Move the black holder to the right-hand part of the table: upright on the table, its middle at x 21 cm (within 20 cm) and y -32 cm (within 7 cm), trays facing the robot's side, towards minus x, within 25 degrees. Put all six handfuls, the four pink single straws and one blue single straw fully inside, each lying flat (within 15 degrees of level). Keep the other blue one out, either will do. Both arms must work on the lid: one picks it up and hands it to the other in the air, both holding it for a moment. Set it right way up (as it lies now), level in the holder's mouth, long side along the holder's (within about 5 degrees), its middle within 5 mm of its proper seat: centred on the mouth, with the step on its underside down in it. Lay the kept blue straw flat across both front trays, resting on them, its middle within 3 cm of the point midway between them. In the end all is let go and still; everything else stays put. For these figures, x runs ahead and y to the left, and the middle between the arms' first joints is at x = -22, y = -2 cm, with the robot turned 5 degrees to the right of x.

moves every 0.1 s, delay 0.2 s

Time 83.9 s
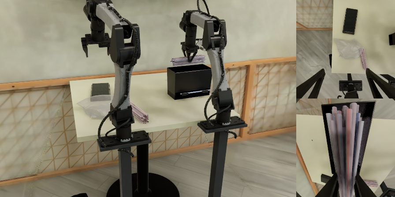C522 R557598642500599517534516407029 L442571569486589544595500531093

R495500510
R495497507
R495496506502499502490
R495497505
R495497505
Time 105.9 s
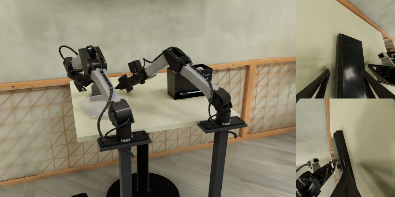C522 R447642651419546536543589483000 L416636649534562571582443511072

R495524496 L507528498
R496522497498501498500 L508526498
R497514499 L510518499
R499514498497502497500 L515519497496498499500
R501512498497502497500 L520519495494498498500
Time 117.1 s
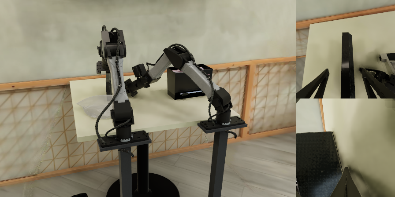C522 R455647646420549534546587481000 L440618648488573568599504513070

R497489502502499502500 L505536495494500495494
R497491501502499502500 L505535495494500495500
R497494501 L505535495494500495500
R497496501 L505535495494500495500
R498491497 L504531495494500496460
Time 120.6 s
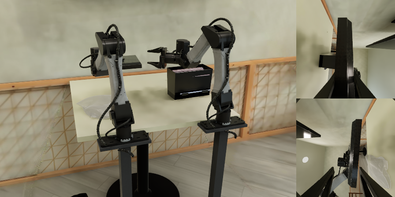C522 R497586623403499524499600501059 L467593626567503574497400507030

R493508504 L502481498507500503490
R494507503 L502483498506500503490
R496505502 L502484498505500503490
R498501502 L501488498504500502490
R500499502 L501494500
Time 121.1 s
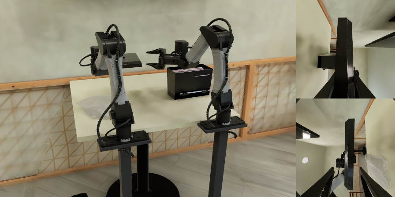C522 R496589623403500523500600499059 L467590626567501574498400502030

R500499502
L500502501
L499502501
L499502501
L499502501
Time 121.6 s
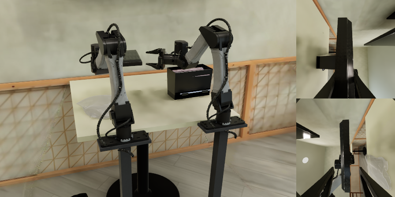C522 R495588624403500524500600499059 L467587625567500574500400500030

L499502501
L499502501
L499502501
L499502501
L499502501
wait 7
R496502501500500499500
R491503503501500498500
R484502505501500497500
R478502506501499496500
R475502506501499497500
R475503506501500497500
R477505504
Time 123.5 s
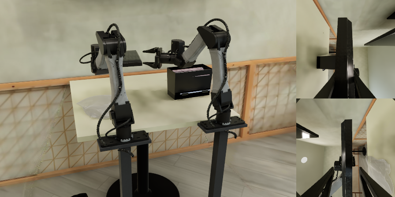C522 R489587626403500523500600502059 L467588626567500574500400500030

R479505504499500498500
R485503502
R491502501
R496502499
R498502499
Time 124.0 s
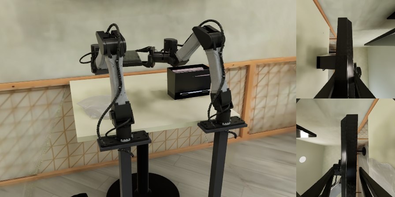C522 R482587627402501522501600502059 L467588626567500574500400500030

R499502499
R499502499
R499502499500500499460
R499501499500500499460
R499501499500499500460
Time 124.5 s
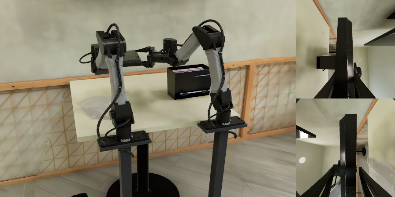C522 R481587628403501523502600502041 L467588626567500574500400500030

R499500499501499500472
R499500498501499500472
R499500498501499500472
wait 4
L500501500499500500527
L500500500499500500527
L500500500500500500523
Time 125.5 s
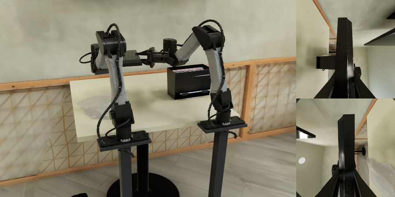C522 R481587628403502523502600501029 L467588626567500574500400500032

hold
R501498501
R501498501
R508497502499502501490 L498498494500501500500
R515496502500503501490 L496497488501502500500
R533499506498511500490 L491497480
R548500508497519499490 L486498472501503500500
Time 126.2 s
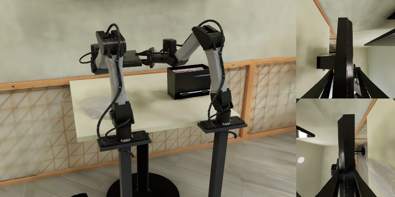C522 R482589627403503523503600501029 L467588625567500574500400500055

R567495515498532499490 L482497468
R577491522499542499490 L481493467
R582492521499547499490 L487493474502502500510
R584495519498549499490 L493496482500501500510
R586500517497548499490 L500498488500502500506
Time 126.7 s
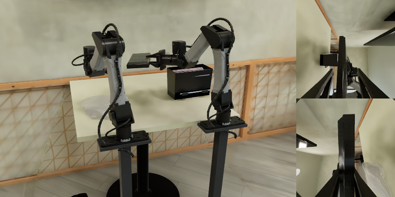C522 R502590629415508552507600497030 L458588618566500575500400500059

R587503515497547499490 L503497491
R587507513498546499490 L503498491
R586509510498544499490 L503498492
R586511508498543500490 L503498492
R586510506499542500490 L503498492
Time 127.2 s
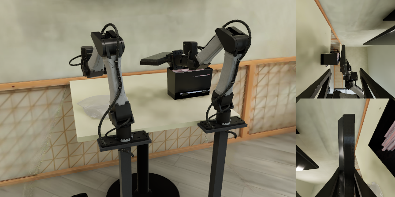C522 R529591633453511587508599492030 L457588617567500574500400500065

R582512505499539500490 L502498493
R577513503499537500490 L501499496
R557510501499527500490
R540505499500519500490
R524501498501511501490
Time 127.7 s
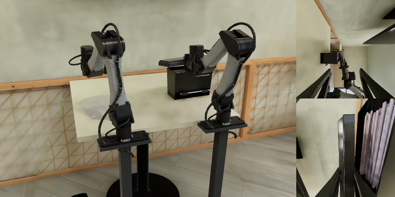C522 R555596635494514599507599486030 L457588615568499574500400499065

R517500497501507501490
R514501497501505502490
R512501497501505502490
R512501496501505502490
R511501496501504502490
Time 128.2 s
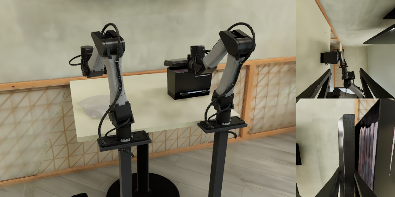C522 R558596636500514599507599486030 L458588615568499574500400499065

R509499497501503502490
R506495498502502502490
R503494499
R501497500
hold
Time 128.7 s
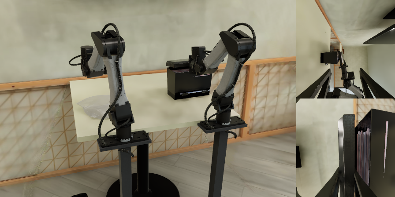C522 R561596635503513599505599487030 L458588615568499574500400499065

hold
hold
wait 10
R500505500
R501509501499499499490
R503511501
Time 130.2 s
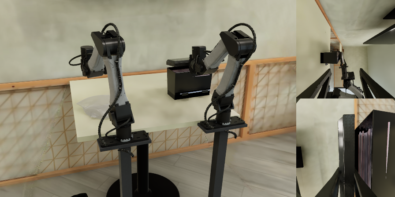C522 R561596635503513599504599487030 L458588615568499574500400500065

R505510502499498499490
R504504502
R503499502501499499490
R499496501
R498497501
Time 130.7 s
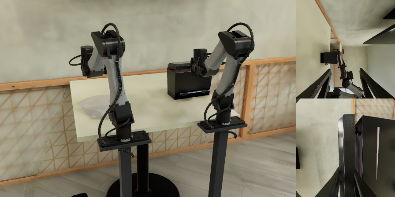C522 R564600635503515599505599485030 L458588615568499574500400500065

R499498501
R499497501
R499498501
R499498501
R499498501
R499498500
R499498500
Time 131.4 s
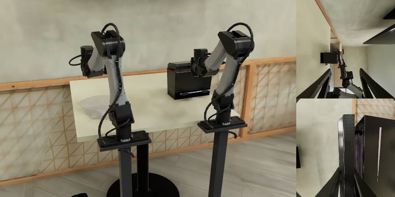C522 R564600635502514599506599485030 L458588615568499574500400500065

R499498500
R500498500
R500498501
R500498500
R500498500
R500498500
R500498501
hold
R500498501
hold
hold
R500498500
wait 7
R501502500
R501505500
R501507500
R500510499
R500513499
R500516499
R500515500
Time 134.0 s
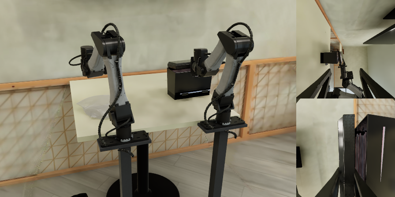C522 R563599636502512599505599488030 L458588615568499574500400500065

R500513500
R500511500
R501508500
R500509500495501499490
R500509500493500498490
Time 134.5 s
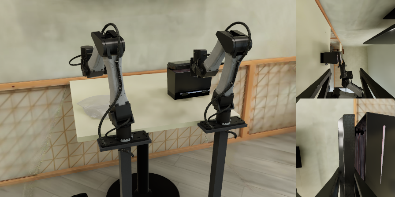C522 R563600637502513599505599487030 L458588615568499574500400500065

R500511500489500497490
R501514499486500496490
R500519496481500494514
R500524494476500492500
R501530493470500490515
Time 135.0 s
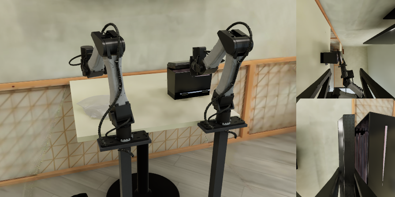C522 R563599638503519598507598481030 L458588615568499574500400500065

R503535492465500488500
R503532492465500488505
R503530491466500488500
R502525490472500490500
R502520488478500492500
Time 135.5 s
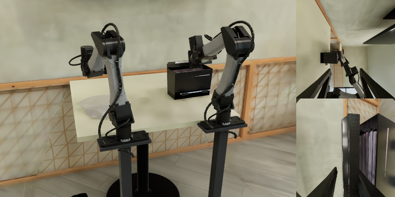C522 R562597641506542590515589457047 L458588615568499574500400500065

R505522483484500494505
R506524481487500496505
R507523477489500496500
R508518473490501497500
R509513467491501497500
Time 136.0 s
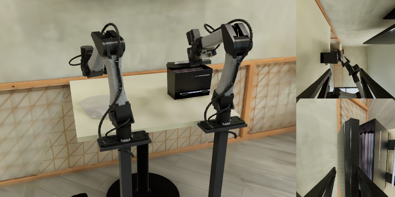C522 R562597639509553584519582446052 L458588615568499574500400500065

R509513463491501497500
R509513462491501497500
R509513463491501496500
R508515471491501496500
R506519478491500496500
